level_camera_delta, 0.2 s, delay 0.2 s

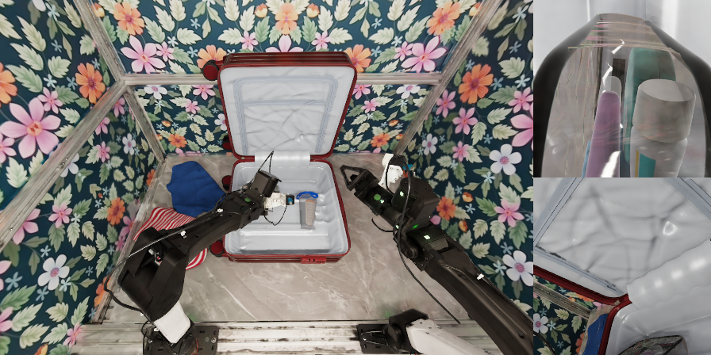R 233 483 408, -42 16 89, 63 76 16, 70. L -23 661 459, 7 71 70, -1 71 -71, 33. Camera 805, 0 77 63, 100 0 0

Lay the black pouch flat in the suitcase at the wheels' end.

R499499500500500500501 L487518497495495506482
